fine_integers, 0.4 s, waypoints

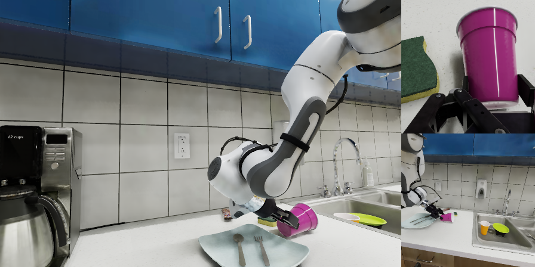R 551 -47 173, 10 -82 -56, -99 -12 -1, 62. Camera 14 457 417, 93 -35 8, -35 -94 -2
55121,-4682,17305,17463,-15571,9321,6242

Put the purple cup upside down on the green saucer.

55197,-4923,20089,17401,-16034,8865,6231
